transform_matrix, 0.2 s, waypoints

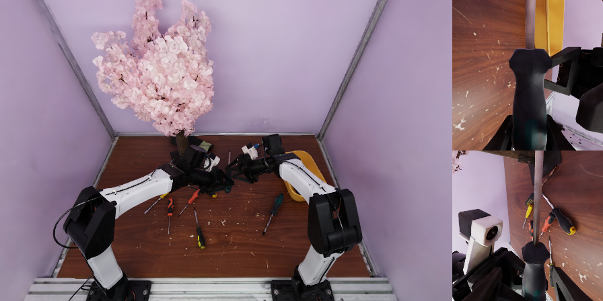R 365 -77 182, 14 86 -50, -3 -50 -87, 53. L 319 -59 163, 12 -81 -57, -4 -58 82, 31. Camera -125 -54 860, 66 0 -75, 0 -100 0
right matrix: 0.989 -0.027 0.143 0.365 -0.137 -0.498 0.856 -0.077 0.049 -0.867 -0.497 0.182; gripper: 0.053
left matrix: 0.992 -0.040 0.117 0.319 0.073 -0.576 -0.814 -0.059 0.099 0.816 -0.569 0.163; gripper: 0.031

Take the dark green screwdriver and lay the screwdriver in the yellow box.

right matrix: 0.986 -0.055 0.157 0.368 -0.163 -0.497 0.852 -0.064 0.031 -0.866 -0.499 0.165; gripper: 0.013
left matrix: 0.992 -0.045 0.114 0.319 0.067 -0.576 -0.815 -0.059 0.102 0.816 -0.568 0.163; gripper: 0.000
